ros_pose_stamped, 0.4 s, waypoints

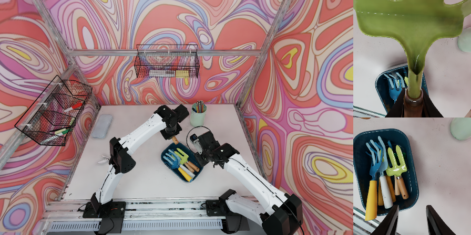R 220 -181 165, 41 18 -89, 56 -82 9, 44. L 337 -29 183, 27 0 -96, 51 -85 14, 23. Camera -126 -54 899, 64 -1 -77, -1 -100 0
right_pose: {position: {x: 0.2199, y: -0.1813, z: 0.1651}, orientation: {x: -0.926, y: -0.298, z: -0.229, w: 0.025}}
right_gripper: {position: 0.0436}
left_pose: {position: {x: 0.3369, y: -0.0292, z: 0.1828}, orientation: {x: 0.953, y: 0.273, z: 0.129, w: 0.036}}
left_gripper: {position: 0.0232}

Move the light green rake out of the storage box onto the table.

right_pose: {position: {x: 0.1759, y: -0.1491, z: 0.1639}, orientation: {x: -0.914, y: -0.360, z: -0.186, w: -0.022}}
right_gripper: {position: 0.0428}
left_pose: {position: {x: 0.3986, y: 0.0252, z: 0.1246}, orientation: {x: 0.984, y: 0.166, z: 0.058, w: 0.032}}
left_gripper: {position: 0.0074}
